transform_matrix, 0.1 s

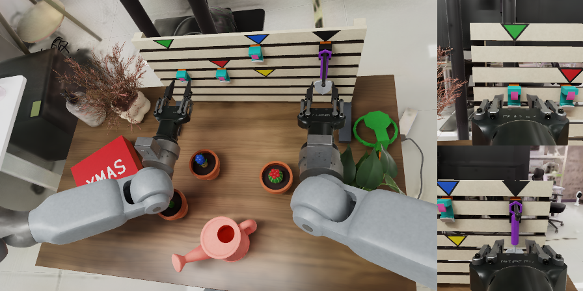R 571 -206 212, 97 -4 -24, -4 -100 0, 39. L 615 150 182, 100 -5 -7, -5 -100 0, 44. Camera 162 -186 857, 36 28 -89, 11 -96 -26
right matrix: 0.244 -0.042 0.969 0.571 -0.008 -0.999 -0.041 -0.206 0.970 0.002 -0.244 0.212; gripper: 0.039
left matrix: 0.073 -0.047 0.996 0.615 -0.002 -0.999 -0.047 0.150 0.997 0.002 -0.073 0.182; gripper: 0.044

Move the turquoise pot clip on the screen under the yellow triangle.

right matrix: 0.245 -0.042 0.969 0.561 -0.008 -0.999 -0.042 -0.206 0.969 0.003 -0.245 0.214; gripper: 0.040
left matrix: 0.068 -0.045 0.997 0.629 -0.001 -0.999 -0.045 0.151 0.998 0.002 -0.068 0.183
